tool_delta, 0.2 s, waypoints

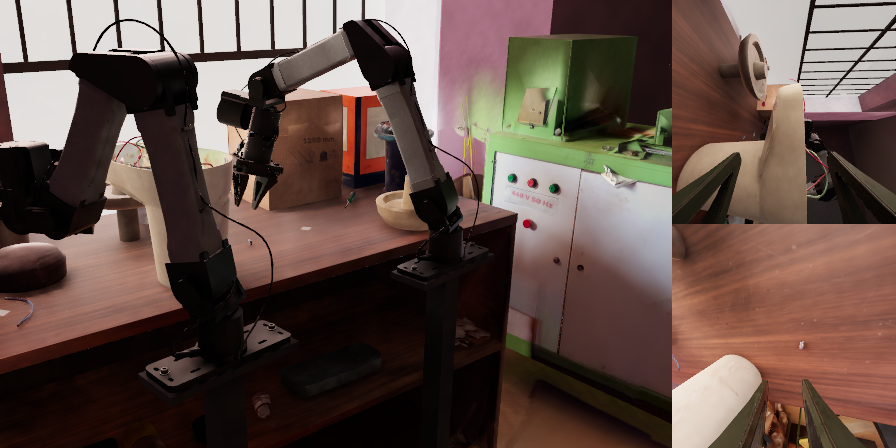R -183 393 1318, -24 96 -13, 86 27 42, 36. L -416 291 1091, 16 1 99, 1 -100 1, 91. Camera 488, 0 32 95, 100 0 0

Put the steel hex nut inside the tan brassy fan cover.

R501510525483503498499 L500500500500500500501
